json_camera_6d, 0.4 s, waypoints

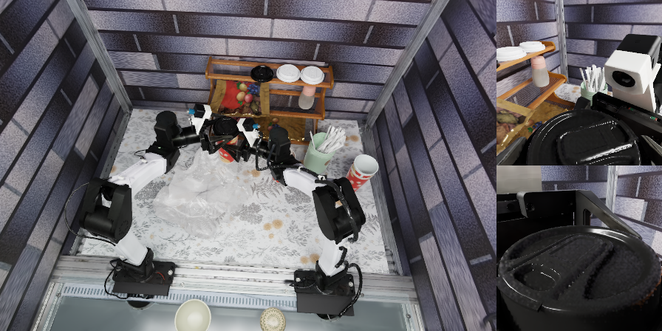R -65 -94 922, -92 -33 22, 39 -77 51, 78. L -76 -123 883, 96 -23 18, 29 81 -51, 90. Camera 1002, 2 -53 -85
{"right": {"position": [-0.065, -0.094, 0.922], "rotation": [0.001, -0.552, -0.834, 0.391, -0.768, 0.508], "gripper": 0.078}, "left": {"position": [-0.076, -0.123, 0.883], "rotation": [0.030, -0.541, -0.840, 0.293, 0.809, -0.510], "gripper": 0.090}}

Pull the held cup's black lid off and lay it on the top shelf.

{"right": {"position": [-0.061, -0.076, 0.945], "rotation": [-0.043, -0.621, -0.783, 0.388, -0.732, 0.560], "gripper": 0.076}, "left": {"position": [-0.081, -0.135, 0.853], "rotation": [-0.009, -0.439, -0.899, 0.286, 0.860, -0.423], "gripper": 0.086}}
